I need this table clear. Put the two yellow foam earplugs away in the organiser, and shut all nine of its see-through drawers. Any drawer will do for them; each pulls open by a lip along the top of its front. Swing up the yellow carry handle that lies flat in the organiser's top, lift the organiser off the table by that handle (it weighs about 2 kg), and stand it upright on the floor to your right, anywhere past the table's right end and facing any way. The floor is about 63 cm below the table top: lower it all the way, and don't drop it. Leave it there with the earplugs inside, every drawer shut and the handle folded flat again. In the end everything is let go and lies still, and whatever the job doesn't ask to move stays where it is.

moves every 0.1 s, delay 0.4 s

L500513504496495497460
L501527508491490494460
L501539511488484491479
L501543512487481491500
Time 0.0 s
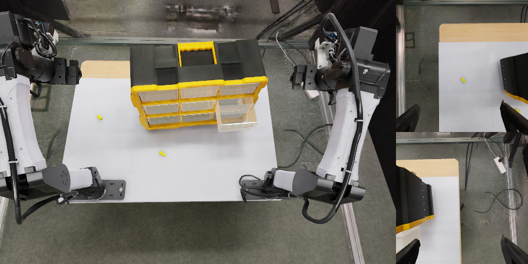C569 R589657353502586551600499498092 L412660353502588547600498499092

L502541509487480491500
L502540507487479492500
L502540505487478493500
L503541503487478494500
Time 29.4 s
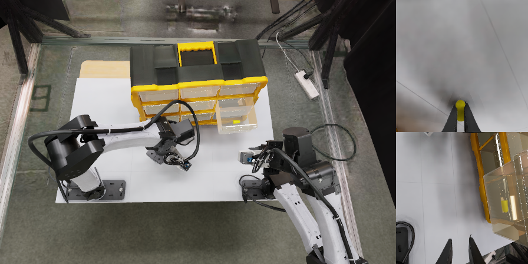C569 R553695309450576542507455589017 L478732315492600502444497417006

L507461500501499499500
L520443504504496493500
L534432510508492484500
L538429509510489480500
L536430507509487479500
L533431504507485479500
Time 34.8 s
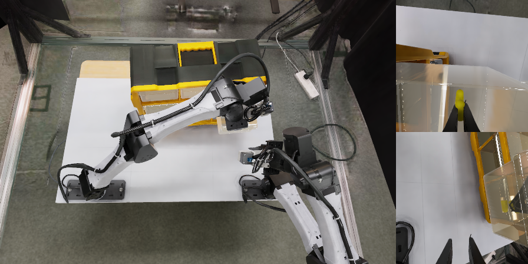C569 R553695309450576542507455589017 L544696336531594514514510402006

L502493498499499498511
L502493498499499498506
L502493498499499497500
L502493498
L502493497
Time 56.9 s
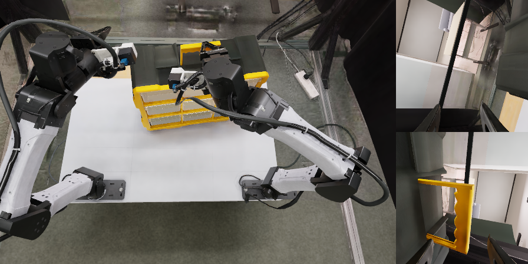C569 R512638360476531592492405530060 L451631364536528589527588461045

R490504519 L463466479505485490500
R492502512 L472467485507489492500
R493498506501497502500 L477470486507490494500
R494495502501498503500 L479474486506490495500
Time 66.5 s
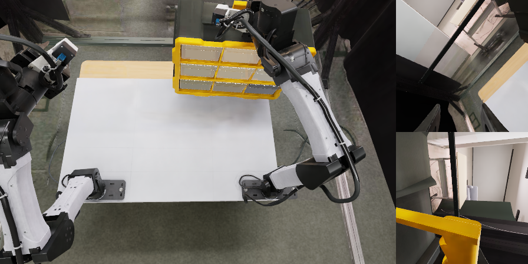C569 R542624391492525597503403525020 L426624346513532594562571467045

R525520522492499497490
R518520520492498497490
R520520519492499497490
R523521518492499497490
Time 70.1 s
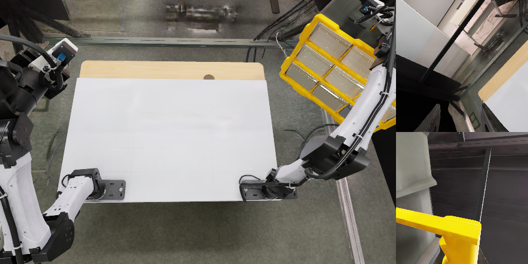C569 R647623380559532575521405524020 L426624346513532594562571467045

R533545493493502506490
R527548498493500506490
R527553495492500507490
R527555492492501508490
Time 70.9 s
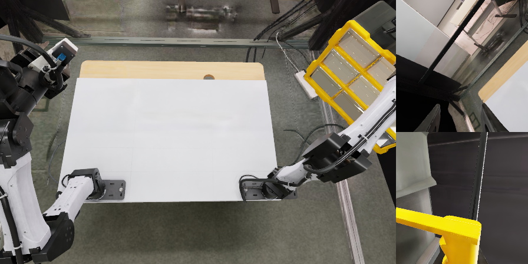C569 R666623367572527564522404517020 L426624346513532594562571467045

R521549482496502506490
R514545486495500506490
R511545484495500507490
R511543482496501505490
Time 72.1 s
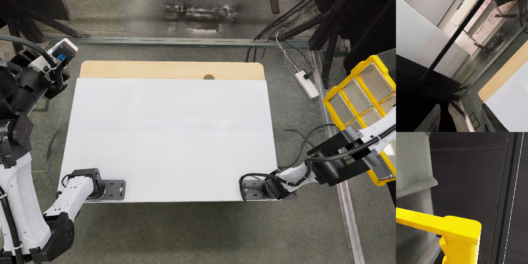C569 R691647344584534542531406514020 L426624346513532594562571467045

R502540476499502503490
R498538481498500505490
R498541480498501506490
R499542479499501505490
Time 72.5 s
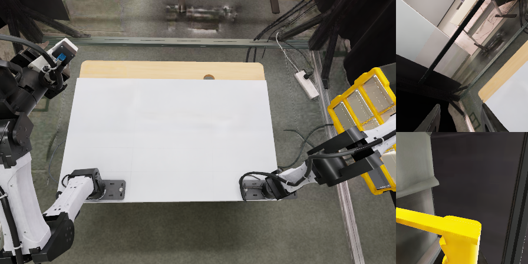C569 R696656336587535535533406512020 L426624346513532594562571467045

R501547478499502504490
R498545483498500506490
R498551483498500507490
R499556483498501507490
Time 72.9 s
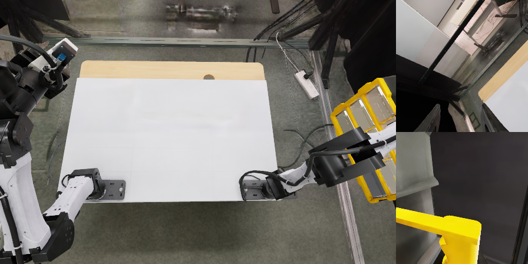C569 R699663328589534529533406509020 L426624346513532594562571467045

R500563482498501508490
R499562487498500510490
R499570487498500511490
R500577487498500511490
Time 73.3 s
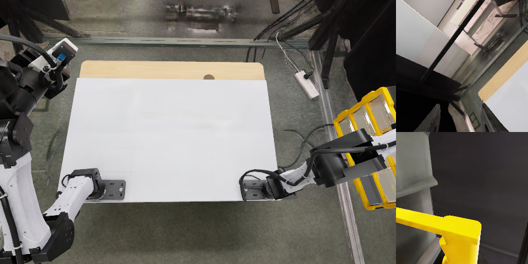C569 R702668320592532523531405506020 L426624346513532594562571467045

R497571493498498512490
R497574491498498513490
R494566494498498511490
R494570494498498510490
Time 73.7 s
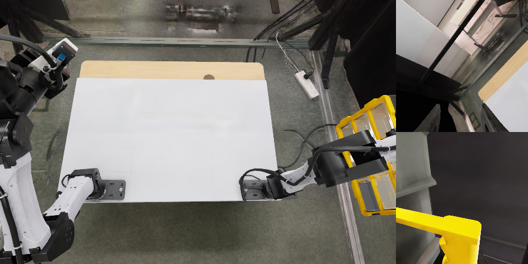C569 R703673314594529518529404504020 L426624346513532594562571467045

R493577493498498511490
R492571496498497512490
R491575494498497513490
R489567496498497512490
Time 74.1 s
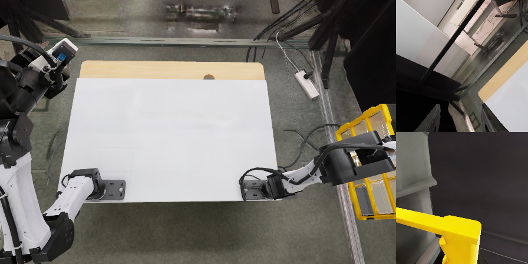C569 R706683309594530514530405502020 L426624346513532594562571467045

R489572496498497511490
R487580497498497512490
R485573499498496512490
R484577497498496513490
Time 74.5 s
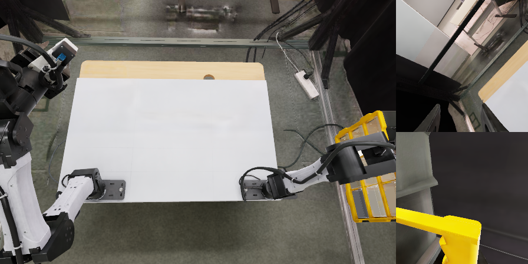C569 R707693306595530511530405502020 L426624346513532594562571467045

R482568497498496513490
R483573498499496512490
R481580500499496512490
R479573502498495513490
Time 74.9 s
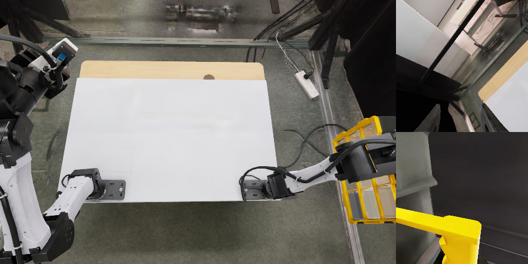C569 R709702304595530509530405501020 L426624346513532594562571467045

R477577502498495514490
R476567501498495513490
R477573502498495513490
R475581502498495514490
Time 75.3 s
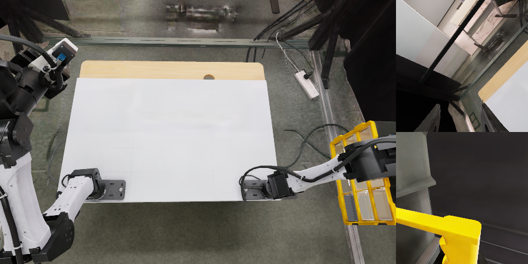C569 R710710303595529508529404500020 L426624346513532594562571467045

R475572502498495513490
R474574502498495514490
R475562502498495512490
R476565502499495511490
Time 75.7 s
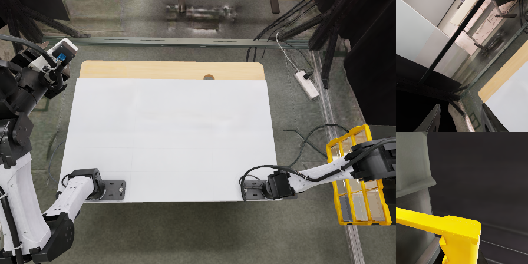C569 R711721302595530508530404500020 L426624346513532594562571467045

R476572503499495511490
R477579503499494512490
R478570503499494512490
R478567503499494511490
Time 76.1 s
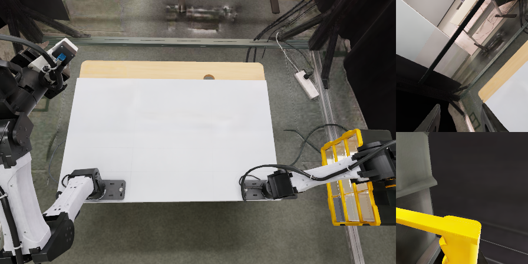C569 R710733302594532507532405500020 L426624346513532594562571467045

R480563503499495509490
R482565504499494508490
R478560505499494510490
R474565504499494511490
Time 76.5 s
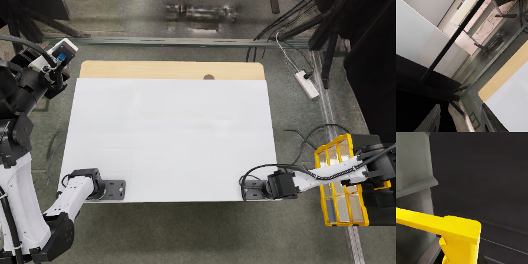C569 R708748302593535507535406501020 L426624346513532594562571467045

R474567504499494510490
R475571504499494510490
R471566504499494512490
R468568503499494513490
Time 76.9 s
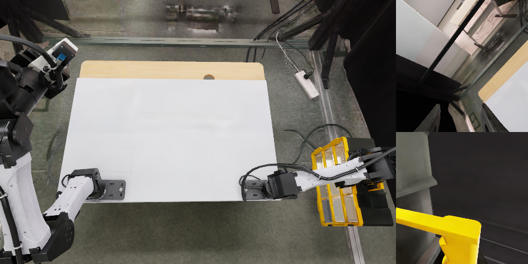C569 R710759302594534507534406500020 L426624346513532594562571467045

R469569503499494512490
R471572504499494511490
R469564504499494511490
R466560503499494512490
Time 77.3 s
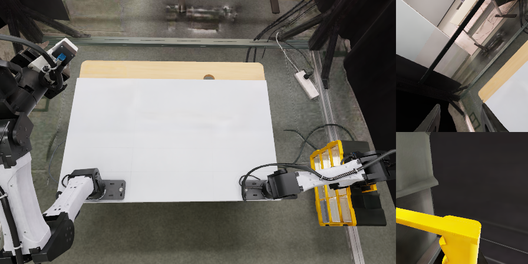C569 R711771302594533507533406500020 L426624346513532594562571467045

R466555503499494511490
R469544504499494510490
R468544504499494511490
R467546503499494511490
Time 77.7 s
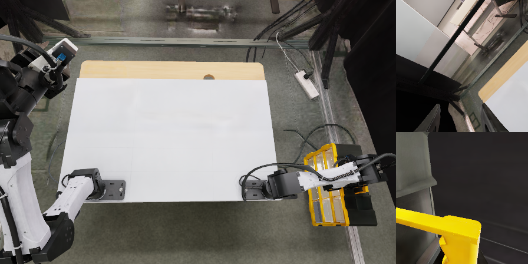C569 R711784302594535507535406500020 L426624346513532594562571467045

R467548503499494512490
R464547503499494513490
R462546503499494513490
R463545503499494513490
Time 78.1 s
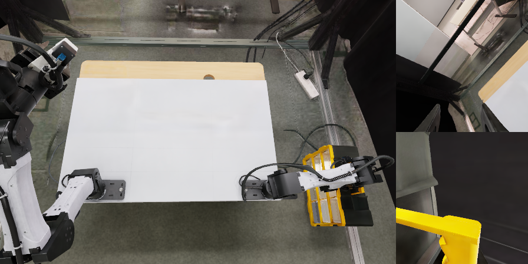C569 R711789302594534507534406500020 L426624346513532594562571467045

R464545503499494513490
R463545503499494513490
R464544503499494513490
R463545503499494513490
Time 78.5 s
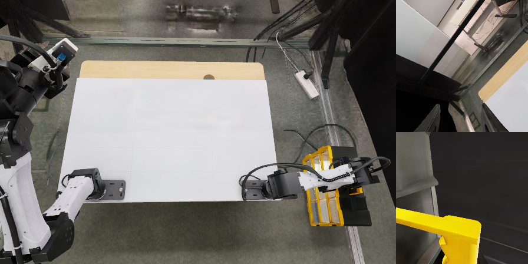C569 R711792302594534507534406500020 L426624346513532594562571467045

R463543503499494513490
R463540503499494513490
R463538503499494513490
R464537503499494513490
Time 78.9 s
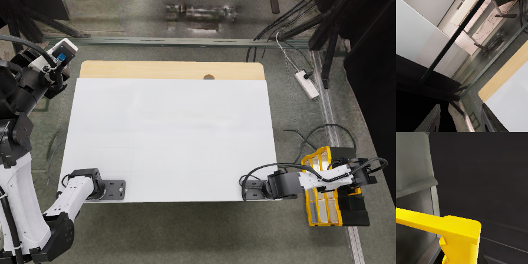C569 R711795302594534507534406500020 L426624346513532594562571467045

R464537503499494513490
R464537503499494513490
R464537503499494513490
R464537503499494513490
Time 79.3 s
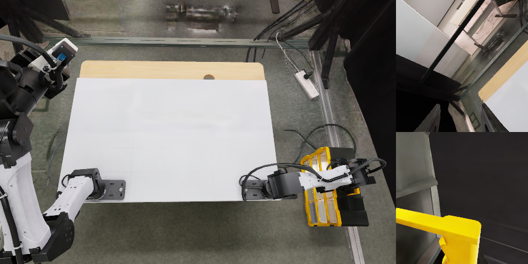C569 R711796302594534507534406500020 L426624346513532594562571467045

R465535502499494513490
R469530502499495511490
R475521501498497508490
R476520498499499508490
R477520496499500508490
R477520496499500508490
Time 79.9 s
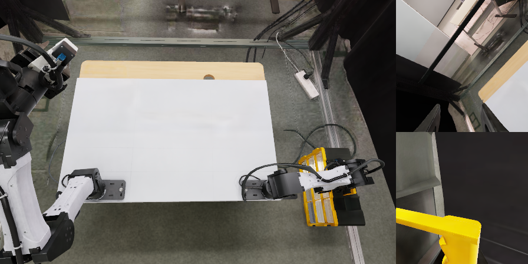C569 R708800302592538510538407502020 L426624346513532594562571467045

R477520496499500508490
R477520496499500508490
R477520496499500508490
R478520497499500508490
R480519496499500508490
R483519495499501508490
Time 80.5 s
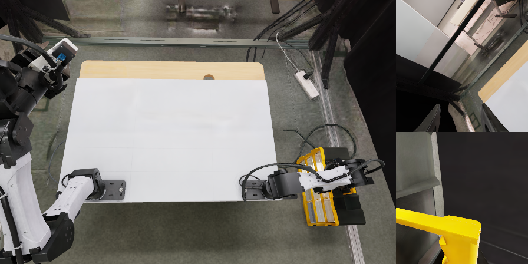C569 R707800303592538511538407502020 L426624346513532594562571467045

R483519495499501508490
R484519495499501508490
R484519495499501508490
R484519495499501508490
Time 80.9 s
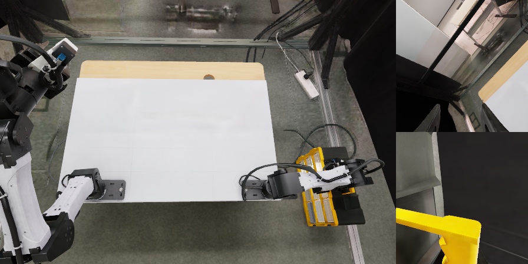C569 R706800304592537513537407503020 L426624346513532594562571467045

R484519495499501508490
R483519496499501508490
R484518495499501507490
R485518496499501507490
R486518496499501507490
R486518496499501507490
R486518496499501507490
R486518495499501507490
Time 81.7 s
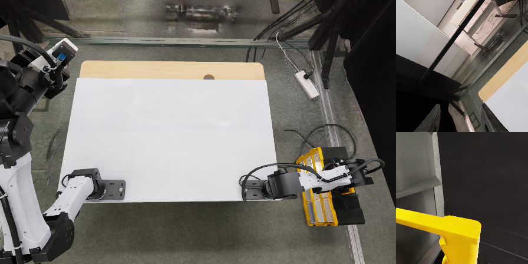C569 R706800304592538513538407503020 L426624346513532594562571467045

R486518496499501507490
R486517496499501506490
R487517496499501506490
R487517496499501506490
R487517496499501506490
R487517496499501506490
R487517496499501506490
R500500500500500500490
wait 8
R500501500500500500531
R500501500500500500531
R500501500500500500523
R499503501
R498504501
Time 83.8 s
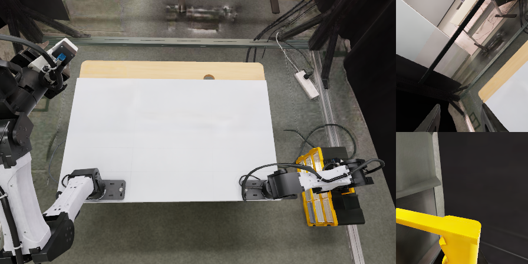C569 R705800304592538513538407503024 L426624346513532594562571467045

R498504501
R498504501
R498504501
R498504501
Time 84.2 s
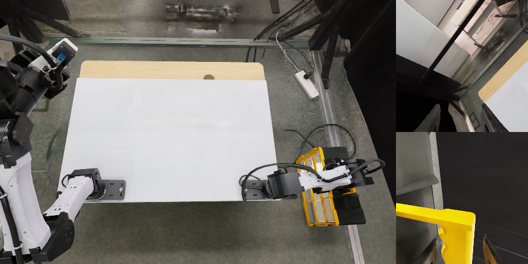C569 R706799303592537512537407503050 L426624346513532594562571467045

R498504502
R498504501
R498503501
R498504502
R498504501
R498504501
R498503501
R498504501
R498504501
R498503502
R498504502
R498504501
R498504501
R498504502
R498504501
R498504501
R498503502
R498504501
R498504501
R498504502
R498503501
R498504501
R498504502
R498504502
R498504501
R498504501
R498504502
R498504502
R498504501
R498504501
R498503501
R498504502
R498504501
R498504501
R498504501
R498504502
R498504502
R498503501
R498503501
R498504501
R498504501
R498504501
R498504501
R498504501
R498503501
R498503501
R498503501
R498503501
R498503501
R498503501499500508500
R498502501499500514500
R501494501500500517500
R507486502501500515500
R507485501501500515500
R505488501501500515500
R508491501502500515500
R513493502502500514500
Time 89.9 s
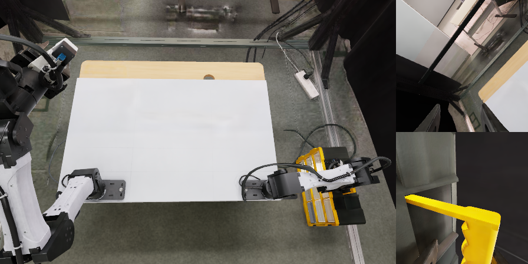C569 R704803303583554511554416505050 L426624346513532594562571467045

R520492503502500512500
R527487504503500510500
R530484504503500509500
R530484504503500509500
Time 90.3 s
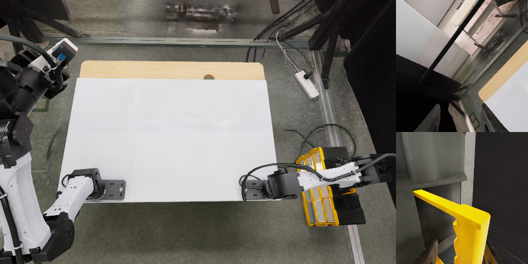C569 R702803302568573509573432506050 L426624346513532594562571467045

R533491504503500509500
R537498504503500510500
R519486502503500503500
R497472499503500497500
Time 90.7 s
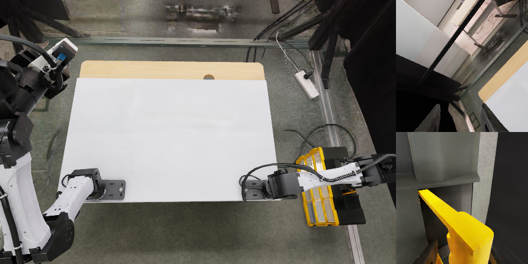C569 R704805302551586508586448505050 L426624346513532594562571467045

R491470499503500492500
R499469501502499488500
R504475503502499486500
R499482503502499487500
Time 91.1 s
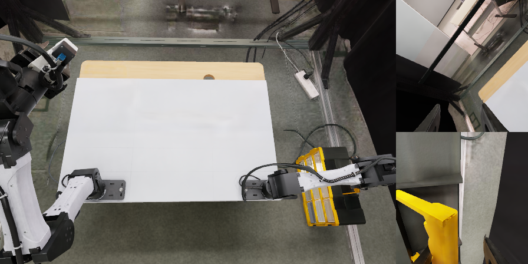C569 R711803302541591508591458505051 L426624346513532594562571467045

R498494503501499483500
R496507503501499480500
R496518501500499487500
R490536499498499498500
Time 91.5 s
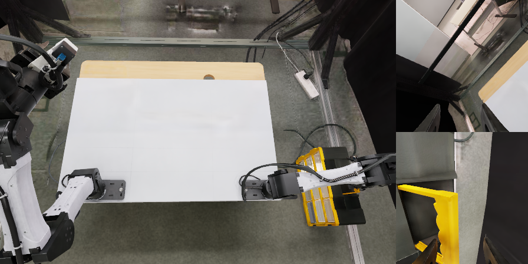C569 R709796302553584510584446504051 L426624346513532594562571467045

R492540500498499501500
R500535500498499499500
R498540500
R495543500498499502500
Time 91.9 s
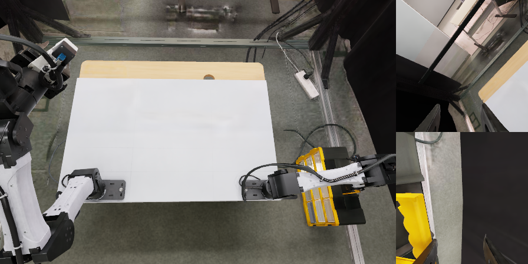C569 R714792303573567512568426502051 L426624346513532594562571467045

R494545500498499502500
R492546499498499502500
R491546499498499503500
R492543499498499504500
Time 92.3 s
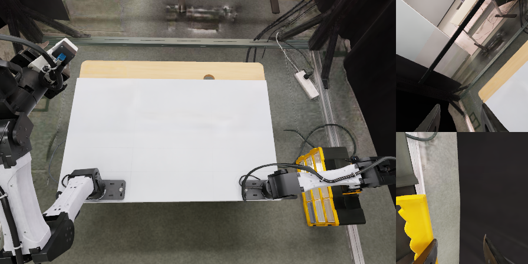C569 R719797303577563512563423502050 L426624346513532594562571467045

R495529500498499502500
R492523500499499503500
R487523500498499504500
R486522500498499504500
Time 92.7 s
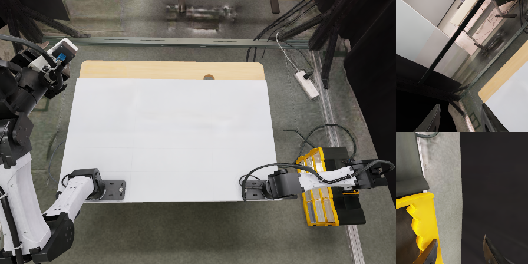C569 R720806303577562512563422502050 L426624346513532594562571467045

R479500500498499506500
R472479499498499508500
R461464498498499510500
R467446500499500506500
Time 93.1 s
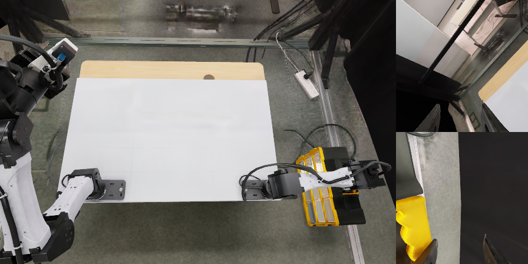C569 R722807303578561512561421502050 L426624346513532594562571467045

R473446502500500503500
R473456503500500502500
R470471504500499502500
R475484504
